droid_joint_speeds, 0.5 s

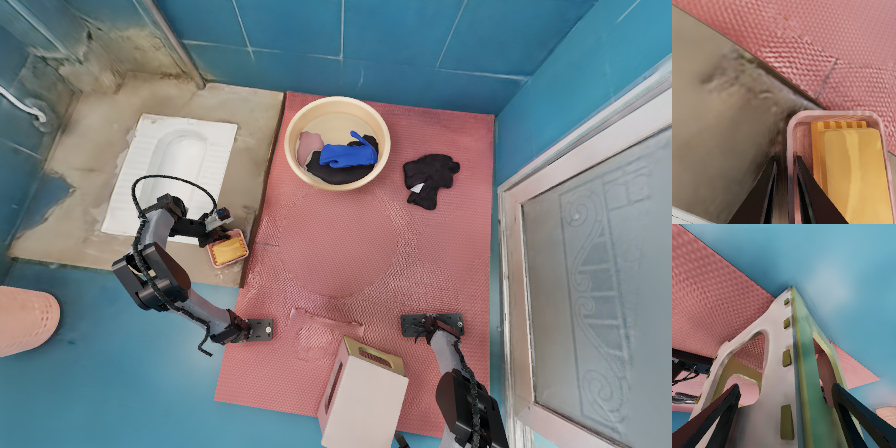R joints 149 113 102 -87 13 -60, -273 -102 150, 24 13 -96, -50 87 0, 92. L joints 27 117 79 -66 30 96, 321 380 52, 4 -54 -84, -91 -36 19, 22. Camera 87 -14 975, 27 1 -96, -3 -100 -2

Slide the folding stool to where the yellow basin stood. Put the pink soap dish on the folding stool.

[-0.33, -0.03, -0.04, 0.04, 0.00, -0.11, 0.01, 0.00, -0.01, 0.00, -0.01, 0.01, -0.01, 1.00]
